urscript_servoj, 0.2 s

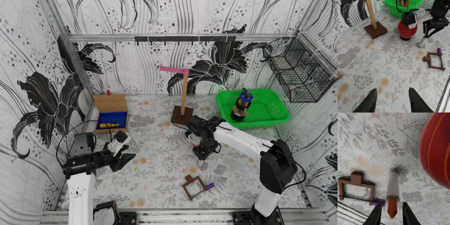R joints 40 102 82 -69 0 0, 251 -91 107, 1 0 -100, 64 -77 0, 32. L joints 14 50 52 -62 50 51, 208 228 238, 51 -65 -56, -79 -62 0, 44. Camera -143 68 919, 63 0 -78, -1 -100 0
servoj([0.6966, 1.7871, 1.4321, -1.2068, -0.0048, 0.0052]) # right
rq_move(167) # right
servoj([0.2369, 0.8652, 0.9030, -1.0794, 0.8801, 0.8936]) # left
rq_move(131) # left

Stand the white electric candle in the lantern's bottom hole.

servoj([0.6992, 1.7839, 1.4085, -1.1869, 0.0010, 0.0095]) # right
rq_move(165) # right
